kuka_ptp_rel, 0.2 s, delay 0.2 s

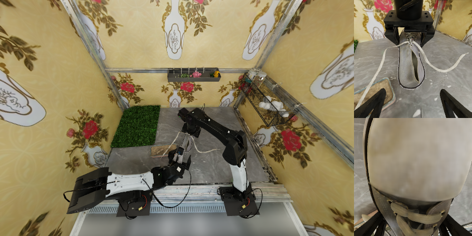R joints 38 123 116 -78 9 65, 349 -47 131, 16 -7 -98, -43 -90 -1, 75. L joints -76 73 26 19 -43 -21, 199 18 140, 83 -44 -35, -46 -89 1, 92. Camera -51 52 789, 64 0 -77, -1 -100 -1

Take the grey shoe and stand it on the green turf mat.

R: PTP_REL {A1 -0.09, A2 -0.17, A3 -0.28, A4 0.37, A5 -0.10, A6 -0.04}
R: GRIP(64.8)
L: PTP_REL {A1 0.00, A2 0.04, A3 0.00, A4 0.05, A5 -0.04, A6 0.02}
